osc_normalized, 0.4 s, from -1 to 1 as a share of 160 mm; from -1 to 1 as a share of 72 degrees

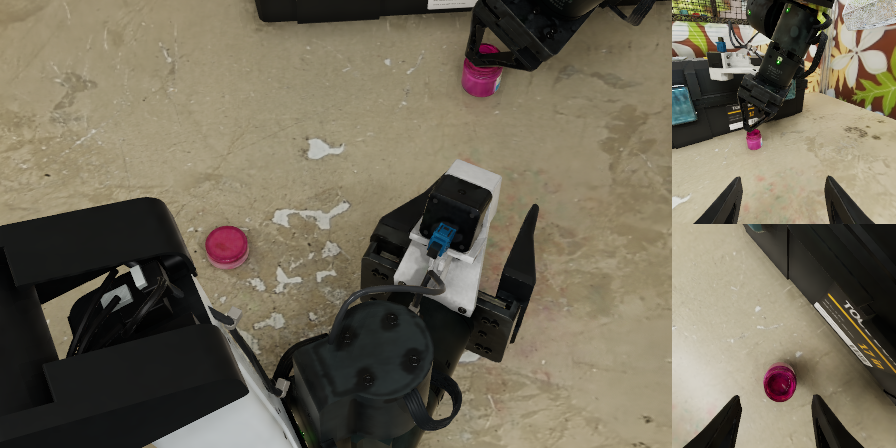R 481 -141 71, 29 38 -88, 79 -62 -1, 54. L 286 -107 112, 88 -47 2, -47 -88 -2, 59. Camera -112 1 716, 54 -1 -84, -2 -100 0

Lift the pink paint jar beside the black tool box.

[0.027, 0.009, -0.144, 0.000, 0.000, 0.000, -0.12, 0.001, 0.003, 0.008, -0.005, -0.002, 0.002, -0.27]
